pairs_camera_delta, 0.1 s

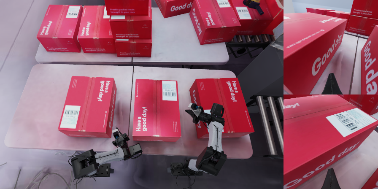R 299 110 1106, -70 -25 67, 56 -77 31, 0. L -160 230 1100, -37 -75 55, 91 -40 8, 0. Camera 1248, 1 -42 -91

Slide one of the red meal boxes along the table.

R: position x=-3 y=+7 z=+6 rotation rx=-1.0 ry=-3.6 rz=+0.5 | L: position x=-10 y=+0 z=+4 rotation rx=+0.7 ry=-5.5 rz=+2.1
